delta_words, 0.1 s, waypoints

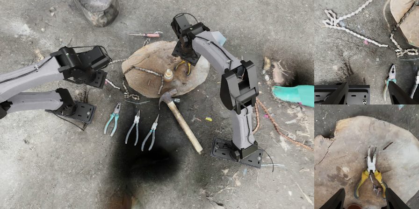R 126 924 423, 4 99 12, 89 3 -46, 64. L -250 870 300, 3 99 13, 97 0 -26, 63. Camera 979, 0 98 22, 100 0 0

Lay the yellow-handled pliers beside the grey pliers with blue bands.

R right 8 down 2 near 2 tipnear 1 tipright 2 open 1 L right 0 tipaway 0 open 1
